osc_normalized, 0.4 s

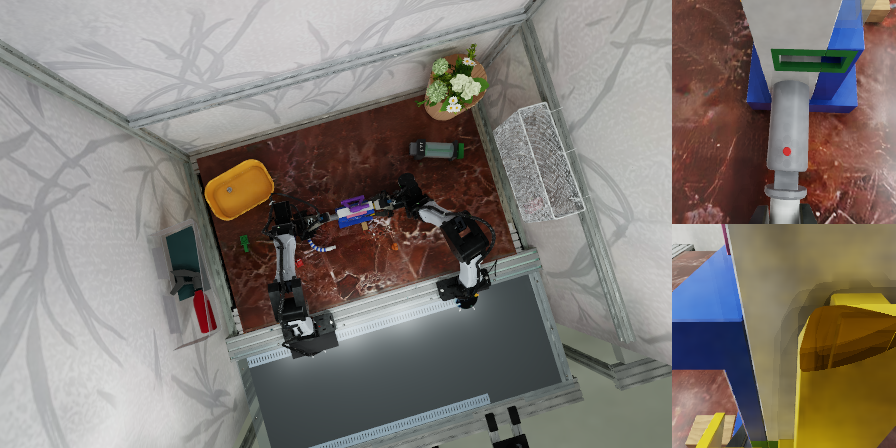R 370 -28 52, 1 97 -25, 100 -1 0, 41. L 378 161 46, 5 -65 -76, -100 -5 -2, 15. Camera 285 116 1378, 5 -1 -100, -27 -96 0

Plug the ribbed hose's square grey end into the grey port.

[0.002, -0.003, 0.000, 0.000, -0.001, -0.002, 0.37, 0.000, 0.007, -0.004, -0.023, -0.002, 0.029, 1.00]
